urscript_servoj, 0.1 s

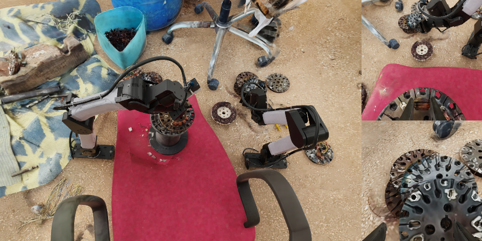R joints 18 83 20 27 20 20, 341 -367 68, 83 -8 -55, -16 -98 -10, 75. L joints -85 107 130 -71 -20 -16, 101 -27 362, 42 -59 -69, -85 -52 -7, 18. Camera -294 -22 1043, 43 2 -90, 5 -100 0
servoj([0.3214, 1.4402, 0.3432, 0.4688, 0.3559, 0.3559]) # right
rq_move(48) # right
servoj([-1.4835, 1.8761, 2.2734, -1.2357, -0.3571, -0.2808]) # left
rq_move(205) # left

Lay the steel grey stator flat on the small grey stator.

servoj([0.3337, 1.5368, 0.3484, 0.5430, 0.3759, 0.3490]) # right
rq_move(47) # right
rq_move(255) # left
